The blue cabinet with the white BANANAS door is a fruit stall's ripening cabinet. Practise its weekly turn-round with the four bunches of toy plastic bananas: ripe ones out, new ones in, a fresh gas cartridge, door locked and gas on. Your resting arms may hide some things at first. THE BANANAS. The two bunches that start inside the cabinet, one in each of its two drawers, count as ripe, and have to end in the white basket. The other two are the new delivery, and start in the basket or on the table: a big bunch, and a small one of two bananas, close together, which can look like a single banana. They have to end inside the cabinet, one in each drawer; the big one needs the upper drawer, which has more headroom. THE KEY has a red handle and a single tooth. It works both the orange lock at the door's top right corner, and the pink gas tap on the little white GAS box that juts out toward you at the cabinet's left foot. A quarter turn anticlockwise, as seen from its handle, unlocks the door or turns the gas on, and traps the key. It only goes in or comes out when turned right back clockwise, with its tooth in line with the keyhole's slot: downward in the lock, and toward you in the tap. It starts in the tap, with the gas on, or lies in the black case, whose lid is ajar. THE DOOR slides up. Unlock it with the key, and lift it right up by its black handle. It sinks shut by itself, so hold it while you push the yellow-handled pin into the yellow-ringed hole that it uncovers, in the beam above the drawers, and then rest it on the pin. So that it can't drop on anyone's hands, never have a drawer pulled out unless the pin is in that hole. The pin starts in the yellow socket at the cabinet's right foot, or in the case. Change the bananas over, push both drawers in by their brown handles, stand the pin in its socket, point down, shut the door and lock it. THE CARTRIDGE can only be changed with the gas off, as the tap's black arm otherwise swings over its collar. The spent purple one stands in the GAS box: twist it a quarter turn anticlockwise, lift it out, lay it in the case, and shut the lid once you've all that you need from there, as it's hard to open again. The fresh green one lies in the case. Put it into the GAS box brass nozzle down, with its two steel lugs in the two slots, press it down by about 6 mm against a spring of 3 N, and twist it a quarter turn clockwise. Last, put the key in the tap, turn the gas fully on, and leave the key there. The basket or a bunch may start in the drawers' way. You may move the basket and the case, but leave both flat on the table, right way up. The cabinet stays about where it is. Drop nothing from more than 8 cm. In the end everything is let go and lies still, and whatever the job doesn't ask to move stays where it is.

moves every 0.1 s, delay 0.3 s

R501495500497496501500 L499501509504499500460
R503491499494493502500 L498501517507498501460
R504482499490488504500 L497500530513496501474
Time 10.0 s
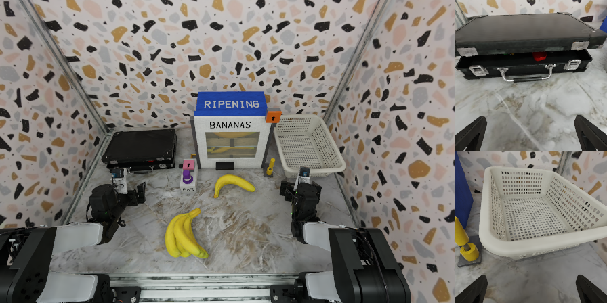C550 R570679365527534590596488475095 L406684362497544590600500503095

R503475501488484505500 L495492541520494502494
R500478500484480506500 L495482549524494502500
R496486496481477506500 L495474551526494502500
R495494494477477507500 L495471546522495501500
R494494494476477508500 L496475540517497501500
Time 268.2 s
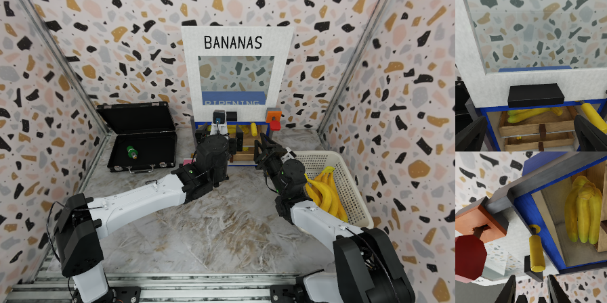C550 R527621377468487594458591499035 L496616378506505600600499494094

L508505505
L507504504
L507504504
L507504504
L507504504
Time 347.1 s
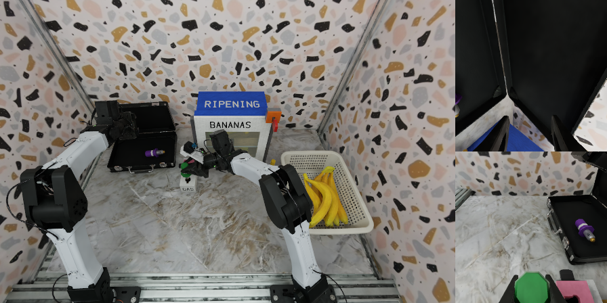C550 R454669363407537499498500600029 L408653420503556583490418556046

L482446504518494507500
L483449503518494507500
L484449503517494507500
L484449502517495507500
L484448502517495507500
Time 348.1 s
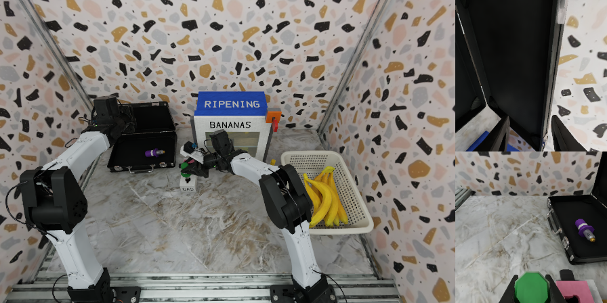C550 R454669363407537499498500600029 L406644424494544590494410544046

L486456498513496504500
L486457498513496504500
L486457498513496504500
L486457498513496504500
L486458498513496504500
L486458498513496504500
L487461498512497504500
L488469499510497503500
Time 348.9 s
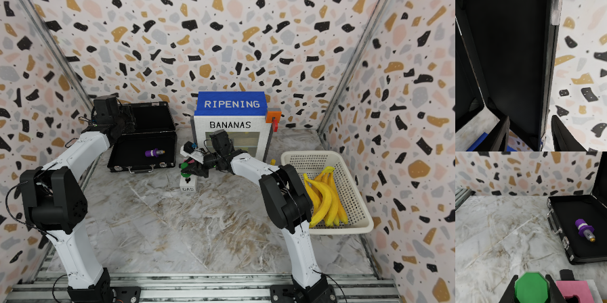C550 R454669363407537499498500600029 L406643424494542590495409542046

L488475500508497503500
L488477500508497503500
L489476500508497503500
L489477500508497503500
L489477500507497503500
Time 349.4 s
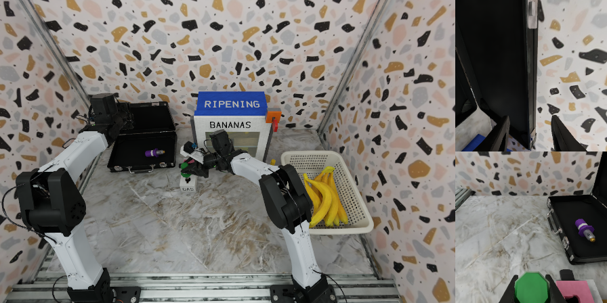C550 R454669363407537499498500600029 L405638424492538592496408538046

L489477500507498502500
L489477500507498502500
L489477500508498502500
L489477500507498502500
L490477500507498502500
L489477500507498502500
L500500500500500500500
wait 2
L497496501
L494494502
L494494502
L494494502
L496496501
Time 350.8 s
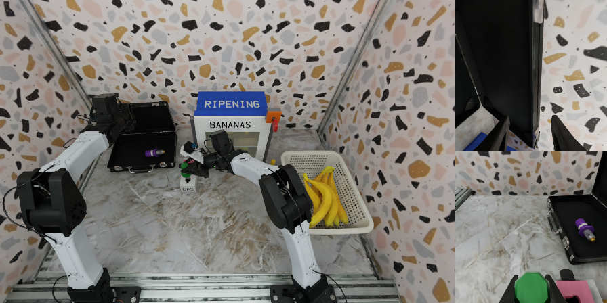C550 R454669363407537498498500600029 L406640423493540591496409540046

L498498500501500500500
L500500500
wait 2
L499498500
L499497500
L499496501
L499495501
L499495501
L499495501
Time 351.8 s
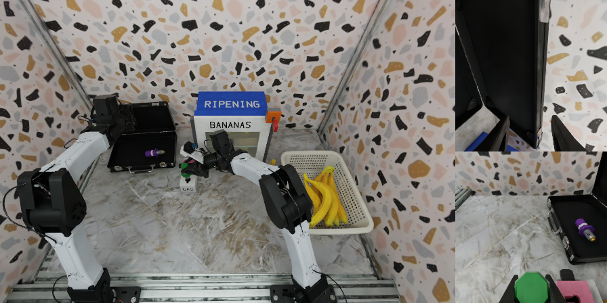C550 R454669363407537498498500600029 L406641423493541591496409541046

L499495501
L499495501
L499495501
L499495501
L499496501
L499497500
L499498500
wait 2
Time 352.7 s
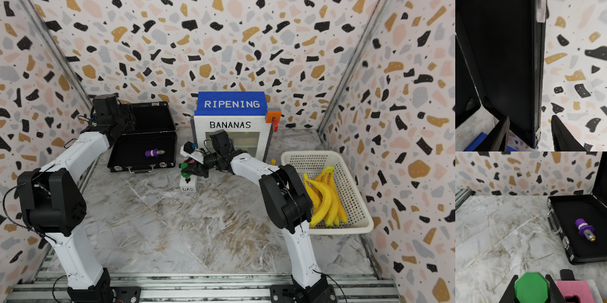C550 R454669363407537498498500600029 L406640423493540591496408540046

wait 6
R500503500 L499490502501499501461
R500506500 L498481504503498501461
R500509500 L497473509505498501481
R499511501 L496470514506498502500
R499511502 L493482525504498501500
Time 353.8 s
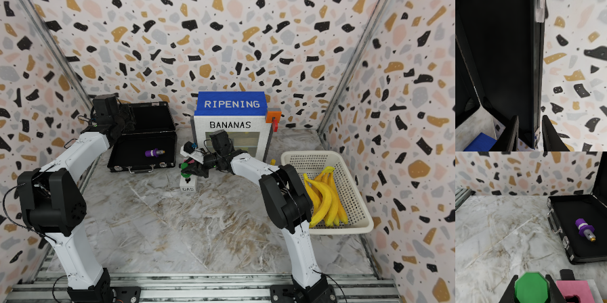C550 R454669363407537498498501600029 L406640424493540592496408539016

R498509502 L490501534
R498505502 L491520529495498501500
R499505502 L492531526492499501500
R499506501 L492528522492499501500
R499507501 L490516523495499501500
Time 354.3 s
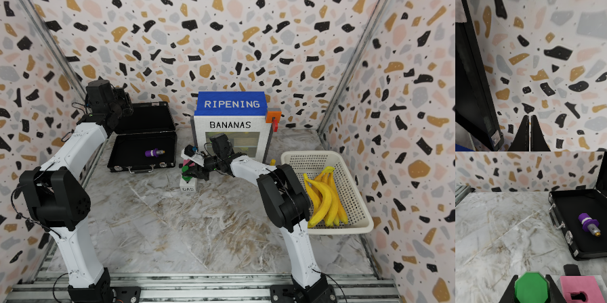C550 R454673362407538498498502600029 L406624432492527596496404527004

R499507501 L492515517496499501500
R499511501 L494521510495500501500
R500512501 L496526506494500501500
R500509501 L497525505495500501500
R500509501 L497527506495500501500
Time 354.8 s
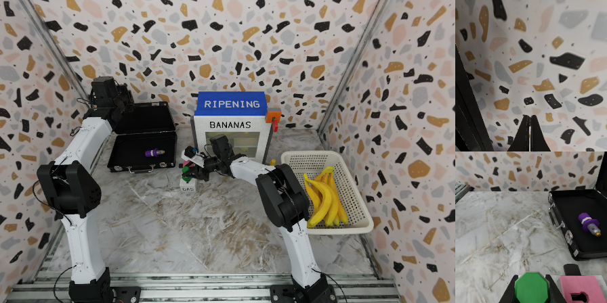C550 R454675362407537498498501600029 L404627439491530595496404529004

R499509501 L497530506495500501500
R500509501 L497530506495500501500
R500510501 L497528506495500501500
R500511500 L497523506496500501500
R500512500 L496521506497500501500
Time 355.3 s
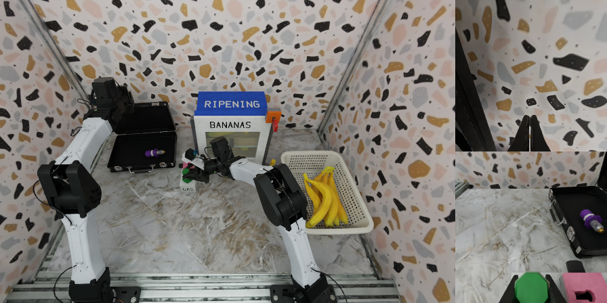C550 R454678362407537498498501600029 L404629439491531595496405531004

R500512500 L497521506497500501500
R500512500 L497521506497500501500
R500512500 L497521506496500501500
R500511501 L497521506496500501500
R500511501 L497521506496500501500
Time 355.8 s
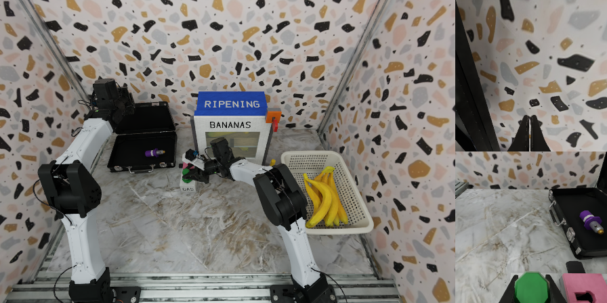C550 R454678362407536498498499600029 L404630439491531595496405531004

R500511501 L497520506497500501500
R500511501 L497520506497500501500
R500511501 L497517505497500501500
R500510501 L498512504
R500507500 L498510503
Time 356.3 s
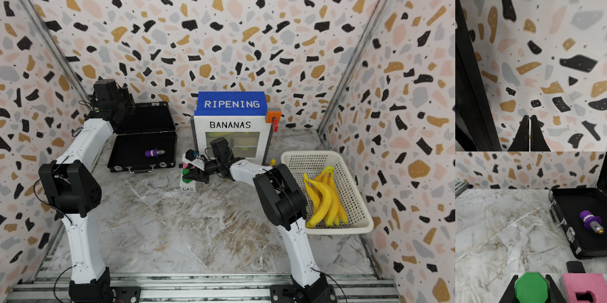C550 R454679362407536498498499600029 L403632439491532594496405532004

R500505500 L498510503
R501505500 L498510503
R501505500 L498510503
R500504500 L498510503
R500505500 L498509503
R500505500 L499507503
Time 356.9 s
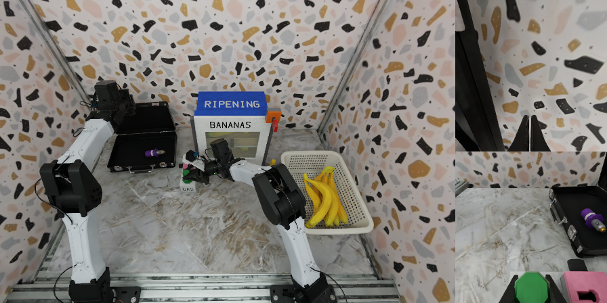C550 R454680362407536498498500600029 L403633440491533594496406533004

R501505501 L500501501
R501505501 L500497500
R500505500 L501496500
R500504500 L501496500
R500505500 L501496500
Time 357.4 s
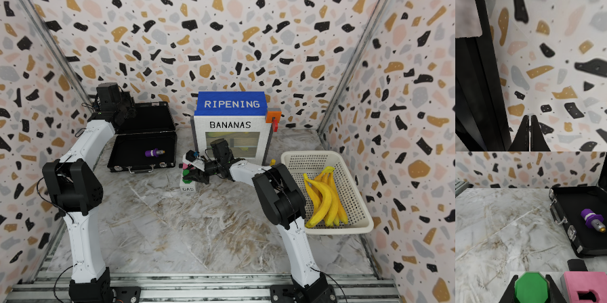C550 R454680362407536498498500600029 L403637440491535593496406535004

R500504500 L501495500
R501505500 L501495500
R500505500 L501496500
R500505500 L500496500
R500505500 L501496500
R500505500 L501503501498500500500
R501506500 L500510502496500500500
R500506501500506499490 L500517503494500500500
R500506501500511499490 L500524502491500499500
R500505502499519498490 L500519500492500499500
R500506503499525497490 L501513499494500499500
R500506504498528496490 L501516489490500499500
R500506505497529496490 L503519481485500498500
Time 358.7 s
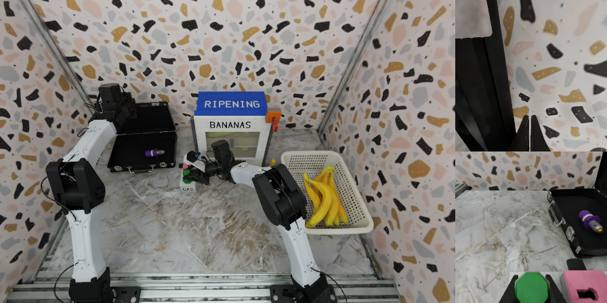C550 R454680363406533502501499600029 L403640442491538592496407537004

R501506505496530497490 L504525469479500497500
R501506505496530497490 L505531458473500497500
R502506505496530497490 L506539449469500496500
R502506504496528497490 L507546444467499496500
R503506503497523497490 L506545449470499496500
